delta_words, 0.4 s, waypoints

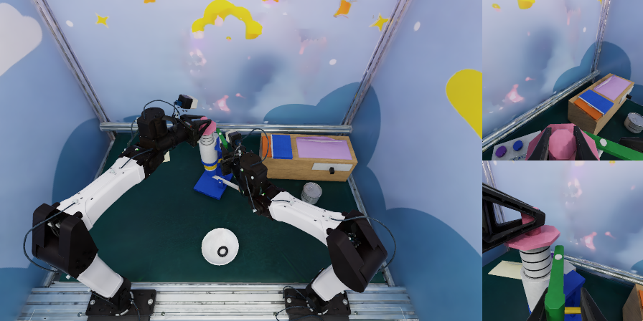R -33 569 530, -42 3 91, 91 -1 42, 30. L -105 512 585, 67 13 73, 73 0 -68, 22. Camera 880, 2 77 63, 100 -2 0

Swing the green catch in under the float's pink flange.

R right 14 up 6 away 3 tipaway 1 ccw 5 tipleft 1 close 1 L right 0 close 4
